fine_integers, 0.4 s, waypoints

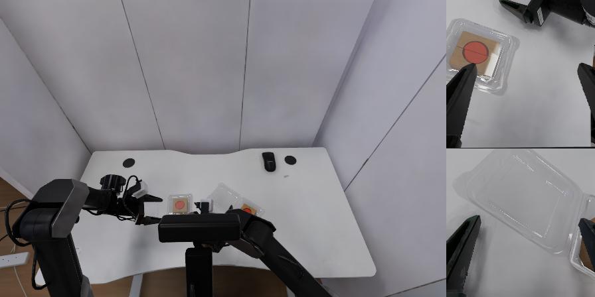R 379 -23 37, 87 -32 -37, -20 -92 32, 87. L 324 190 133, 16 -85 -50, -92 -31 23, 88. Camera -46 -36 891, 66 0 -75, 0 -100 0
37928,-2312,3688,23232,66,14749,8716,32355,19021,13300,18894,-11792,8612,8792

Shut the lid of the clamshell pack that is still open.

39629,-3890,6468,22651,-289,15406,8840,32348,19017,13285,18911,-11801,8596,8830
